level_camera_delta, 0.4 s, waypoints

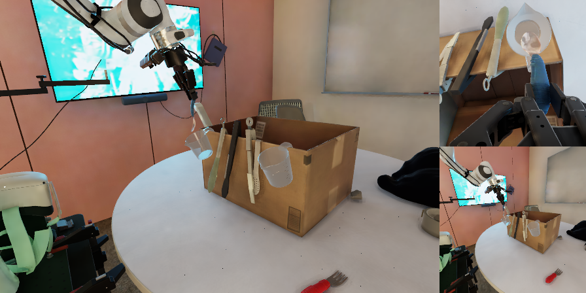R -99 65 833, 33 94 11, -49 6 87, 25. Camera 460, -1 29 96, 100 5 0

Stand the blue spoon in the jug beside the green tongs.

R511533500503502500475
